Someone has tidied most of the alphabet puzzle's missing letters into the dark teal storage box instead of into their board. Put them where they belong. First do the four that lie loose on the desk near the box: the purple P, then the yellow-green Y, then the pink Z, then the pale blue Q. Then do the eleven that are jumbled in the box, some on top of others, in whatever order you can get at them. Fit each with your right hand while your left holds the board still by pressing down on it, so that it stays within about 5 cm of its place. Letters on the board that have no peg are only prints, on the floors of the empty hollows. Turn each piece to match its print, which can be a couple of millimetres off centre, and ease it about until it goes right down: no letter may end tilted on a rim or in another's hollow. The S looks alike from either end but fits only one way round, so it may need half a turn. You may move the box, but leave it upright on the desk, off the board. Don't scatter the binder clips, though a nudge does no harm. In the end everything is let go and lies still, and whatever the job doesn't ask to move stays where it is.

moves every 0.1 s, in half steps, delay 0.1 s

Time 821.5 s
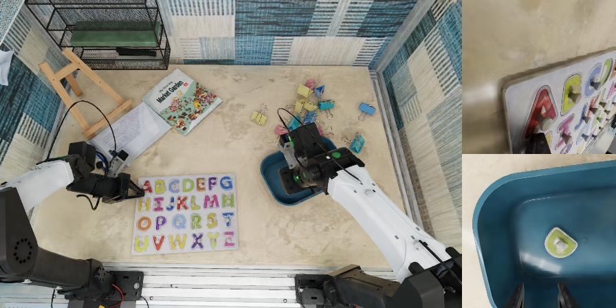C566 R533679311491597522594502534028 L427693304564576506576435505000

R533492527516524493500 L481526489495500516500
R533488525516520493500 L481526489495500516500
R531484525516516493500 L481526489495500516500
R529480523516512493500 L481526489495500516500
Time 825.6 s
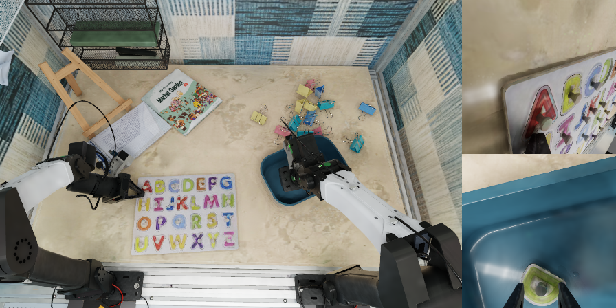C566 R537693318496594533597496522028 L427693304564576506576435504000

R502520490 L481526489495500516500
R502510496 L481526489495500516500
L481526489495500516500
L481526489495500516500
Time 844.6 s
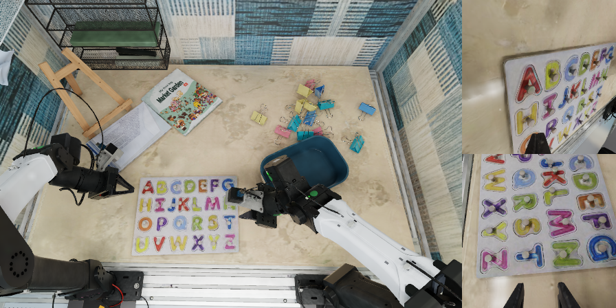C566 R498679287432573504509503600028 L423681304564577505577436504000

R517458511515512515500
R516458509515512515500
R511460512515510513500
R507462514513506513500
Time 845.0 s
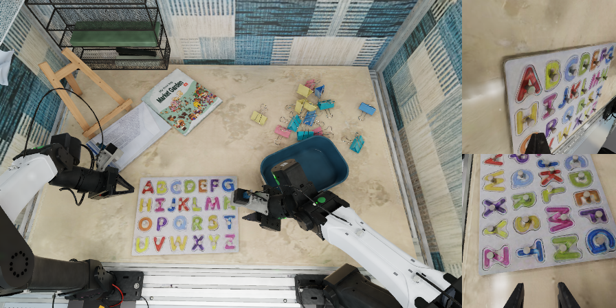C566 R500679287431572507513502599028 L423681304564577505577436504000

R503462516513506511500
R503464516512504509500
R503466514514504509500
R503466514514504509500
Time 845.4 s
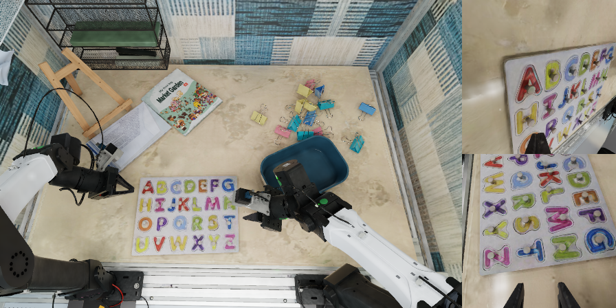C566 R500678287430571508514502599028 L423681304564577505577436504000

R503468512512504509500
R500478510508502506500
R500490504
hold
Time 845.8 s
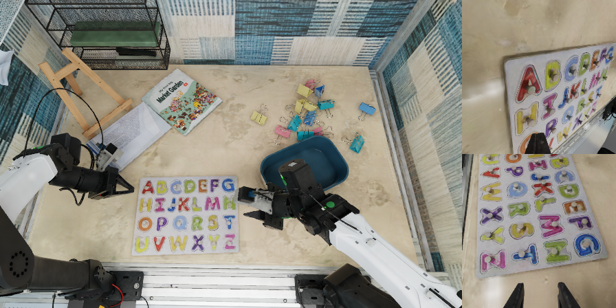C566 R500674288427567513515498599028 L423681304564577505577436504000

hold
R520482501500500500540 L472482501502500500540
R540464500500500500540 L444462503502500500540
R556448499502500500524 L424444499500502500540
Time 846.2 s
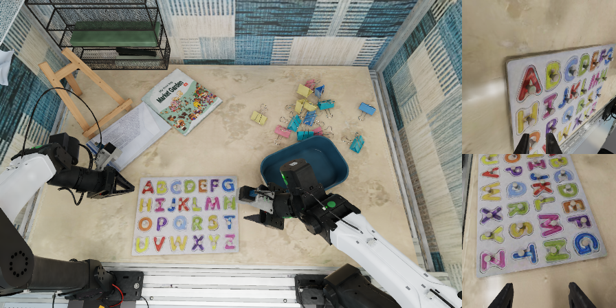C566 R502674289427567514517498599057 L421680305564577507577436505026

R556436493 L421442488496506500531
R537458484500490498500 L455468472490510498524
R517482479496488498500 L484490465488512499509
R505500476494490496500 L506504466488512497500
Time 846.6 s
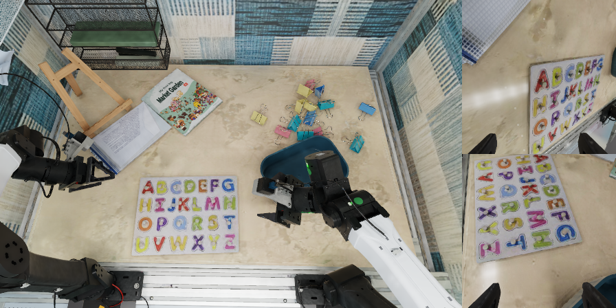C566 R510665291427566518520495598070 L408671308563577513577437505069

R501502484496492498500 L509508474490510498500
R500498490498494498500 L507508482490508498500
R500498492 L505510484492508498500
R500496496 L505508486492506498500
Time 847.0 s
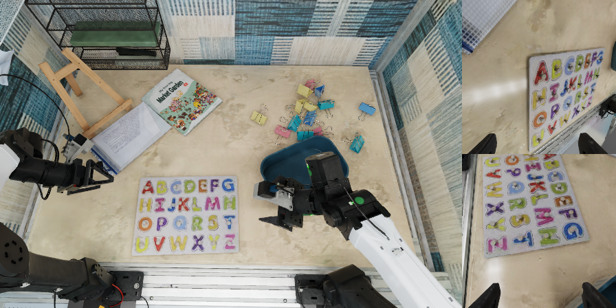C566 R511666289427567514517497599070 L408671306564577509577436504069

R498496498 L504504492
L504502496
hold
hold
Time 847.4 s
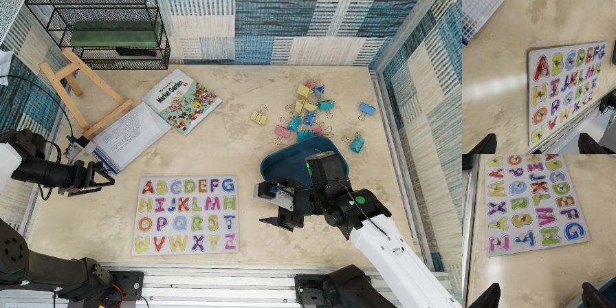C566 R511665289427567514516497599070 L409671305564577506577436504069

hold
hold
hold
hold
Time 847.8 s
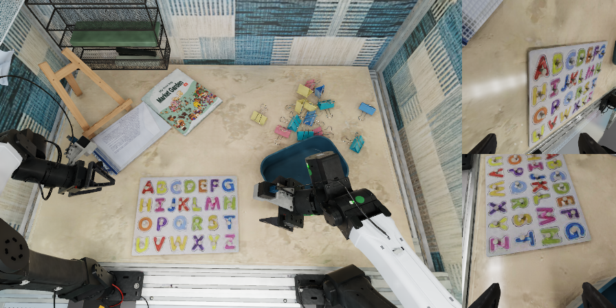C566 R511665289427567513516497599070 L409671305564577505577436504069

hold
hold
hold
hold
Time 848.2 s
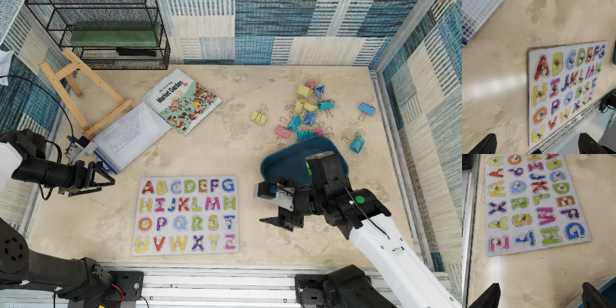C566 R511665289427567513516497599070 L409672305564577505576436504069

hold
hold
hold
hold
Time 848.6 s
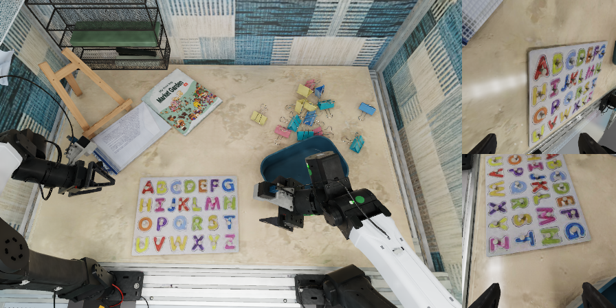C566 R511665289427567513516497599070 L409672305564577505576436504069

done
